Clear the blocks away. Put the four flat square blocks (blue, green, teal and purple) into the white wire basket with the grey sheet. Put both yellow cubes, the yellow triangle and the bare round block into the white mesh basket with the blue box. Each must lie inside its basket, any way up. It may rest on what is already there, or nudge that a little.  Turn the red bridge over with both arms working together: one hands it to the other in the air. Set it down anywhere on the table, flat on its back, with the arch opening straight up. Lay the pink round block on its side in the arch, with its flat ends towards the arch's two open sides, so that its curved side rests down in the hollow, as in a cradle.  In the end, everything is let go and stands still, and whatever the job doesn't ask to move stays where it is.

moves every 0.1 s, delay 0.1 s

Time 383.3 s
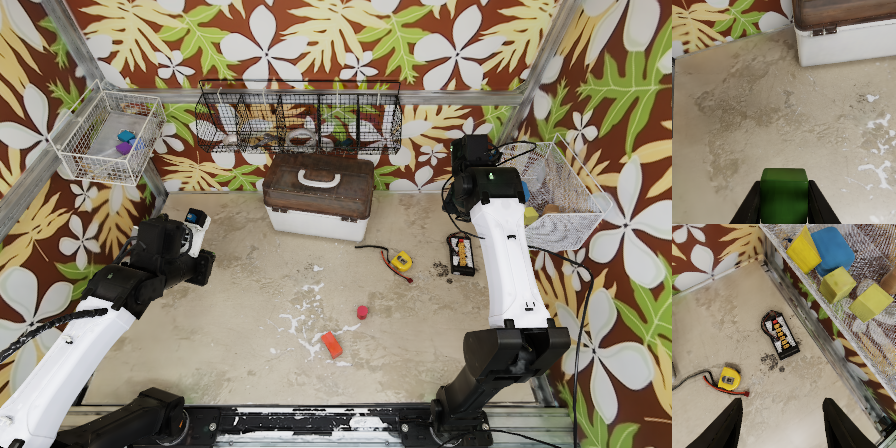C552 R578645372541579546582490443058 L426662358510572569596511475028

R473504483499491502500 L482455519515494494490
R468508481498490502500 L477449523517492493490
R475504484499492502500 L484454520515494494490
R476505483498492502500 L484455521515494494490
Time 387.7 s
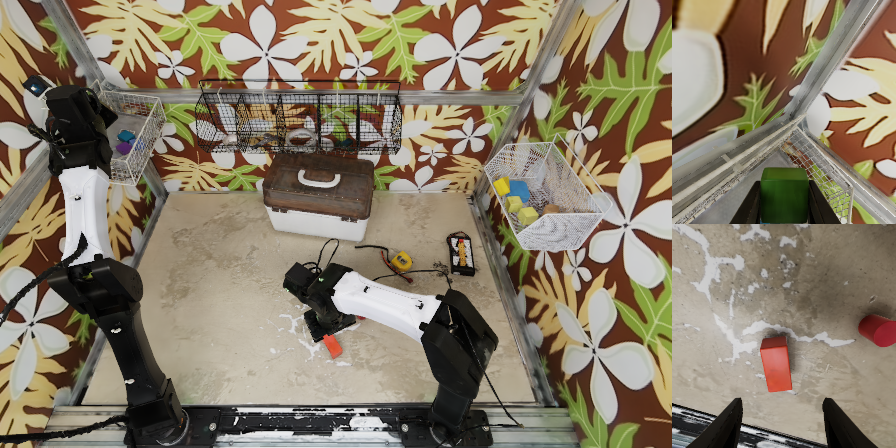C552 R497704328501600507591496542058 L356612431450512586575457550028

R502513490494494500500 L505483500506500500490
R502512491494494499500 L504482500506500500490
R503512491494494499500 L505482500506500500490
R503511492494495499500 L505483499506500500490
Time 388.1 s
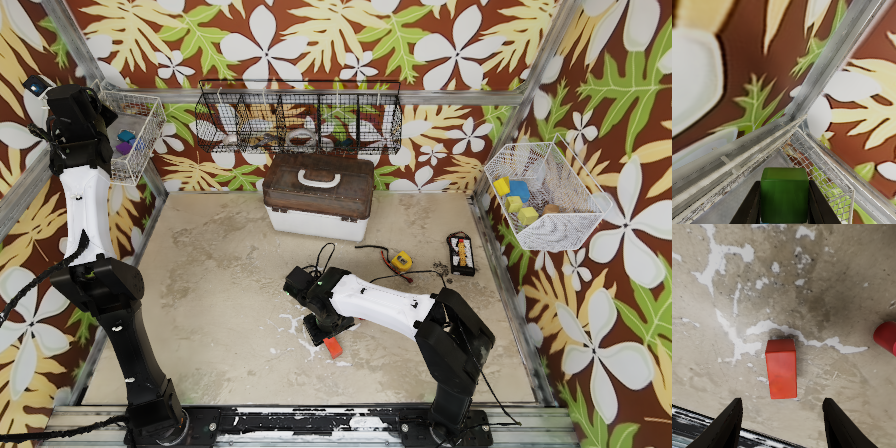C552 R496707327500600505588498547058 L355612432449512585575457551028

R504510492494496499500 L505485499505501500490
R504506493494497498500 L505485499505501500490
R505504492495498498500 L505484499506501501490
R505502492495499498500 L505486499505501501490
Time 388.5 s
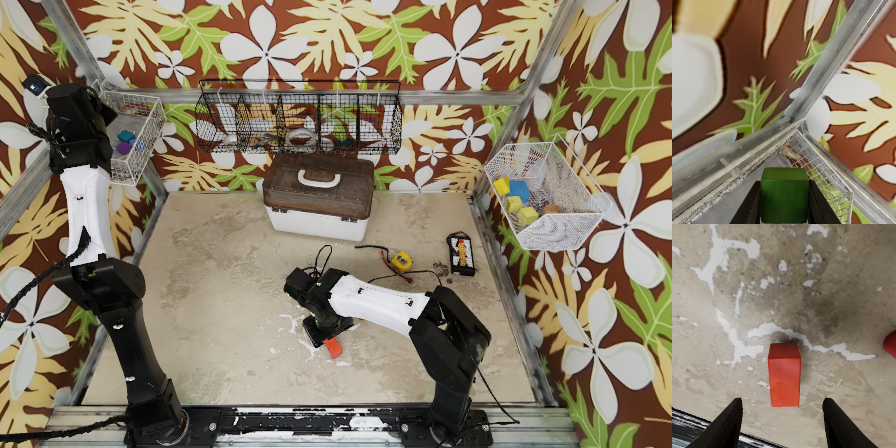C552 R495710327500600503586499550058 L355611432449512585574456551028

R505501492496499499500 L504489499504501501490
R505501492496499499500 L503489498504500501490
R505501493496499498500 L501490497503500501490
R505500495497500498500 L501492497
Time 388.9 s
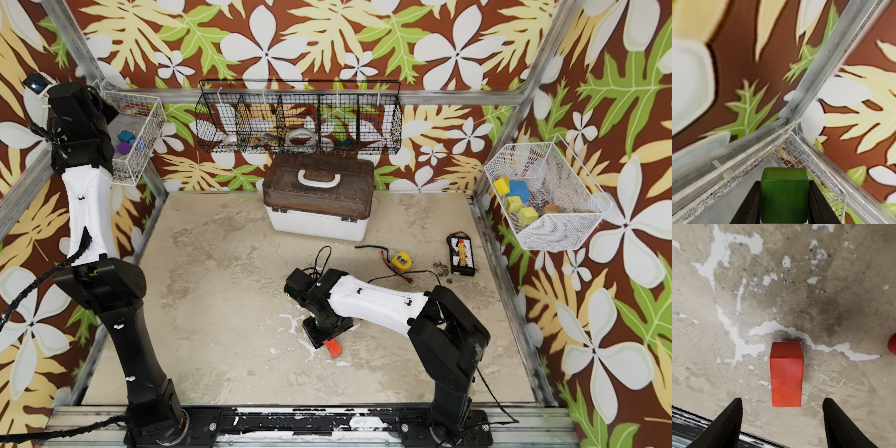C552 R495710326499600502586500551058 L356610433449510586575455549028

R505500496 L501492496
R503500498 L501493496
L501493496
L501494496
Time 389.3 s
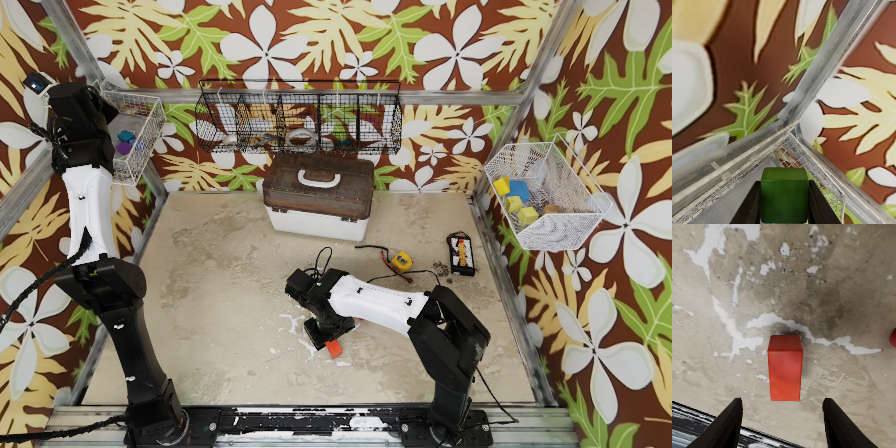C552 R496710325501600499586500551058 L356610433449509586575455549028

L501494496
L501494497
L500496498
L500497499
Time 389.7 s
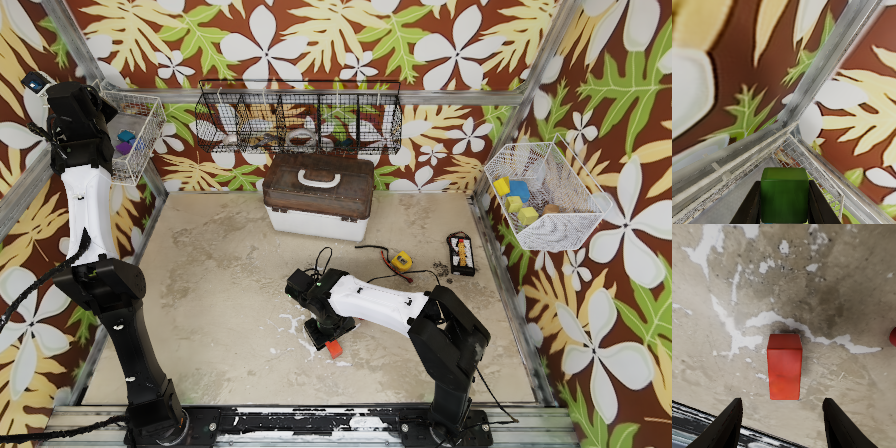C552 R497710325501600499586500551058 L356609432449508586575455548028

hold
hold
hold
L499505501
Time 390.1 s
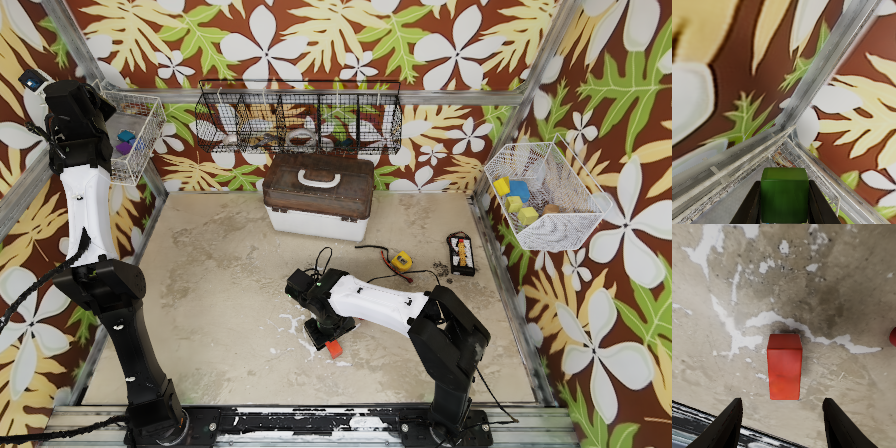C552 R497710325501600499586500551058 L357607432449507586575454548028

L499507502
L499507502
L499507502
L499506502
L499505502
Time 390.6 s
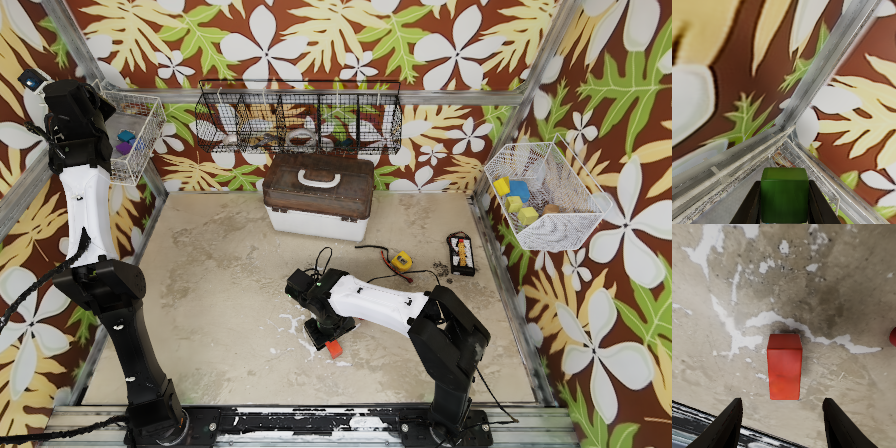C552 R497710325501600499586500551058 L357607432449507586575454548028

L499505502
L499504502
L499504502
L499503502
R500505500 L499513504497500498490
R500510500 L498523507495500496490
R501516500 L497536509492500493490
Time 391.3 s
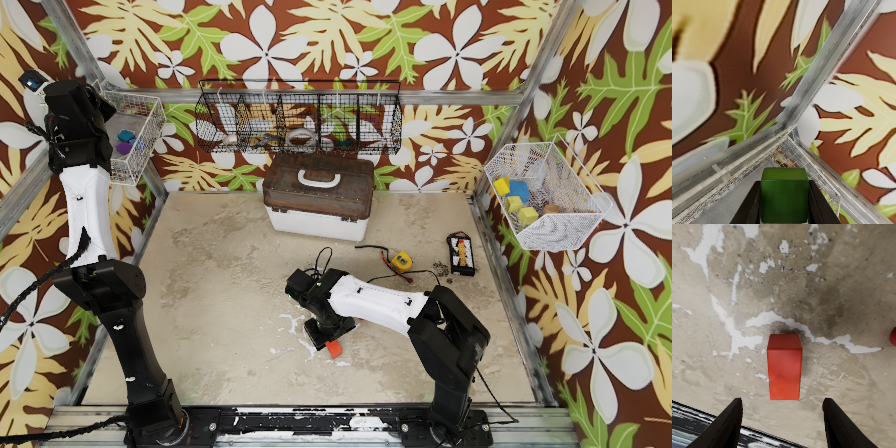C552 R497711325501600499586500551058 L357608432449508586575455548028

R501520500500499500500 L497547512490499491490
R500520501 L496554513488499489490
R499517502 L496555513488499490490
R499513502 L497550512490499491490
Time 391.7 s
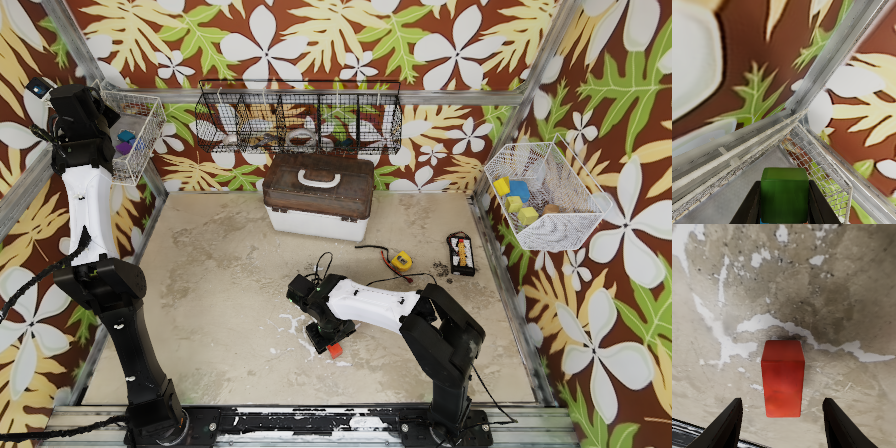C552 R497716324502600498586499551058 L356616433449517585572454552028

R499511502 L498539508492499492490
R499509502501498502500 L499531507494499493490
R499509501 L499527506495499494490
R500508501 L500524506496499495490
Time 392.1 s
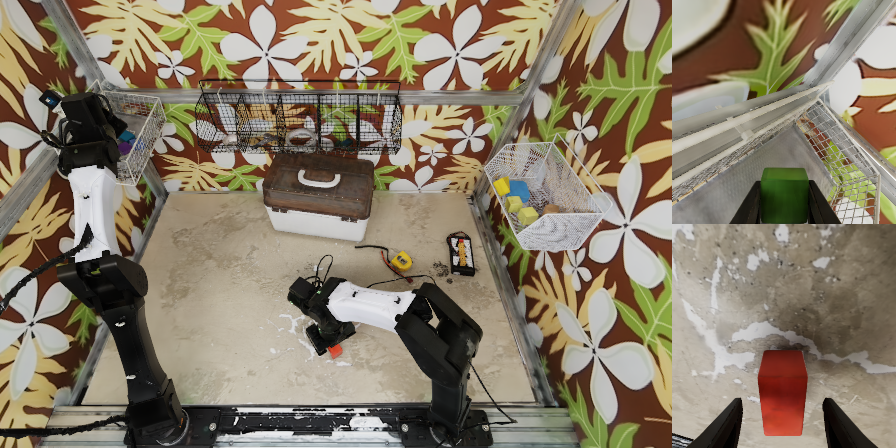C552 R497719325501600499586499552058 L356625434450527582569455557028

R500506501 L500520505497500496490
R500506500 L500520505497500496490
R501506500 L500521505497500495490
R501507500 L500518505497500495490
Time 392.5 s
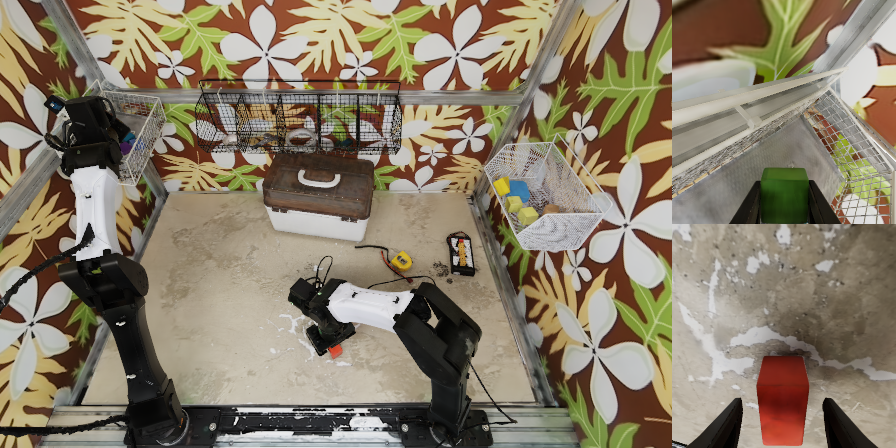C552 R497720325501600499585500552058 L355629434450531581567455559028

R501507500 L500517505497500496490
R501505500 L500515505498500497490
R501504500 L500514504498500497490
R501503500 L500513505499500497490
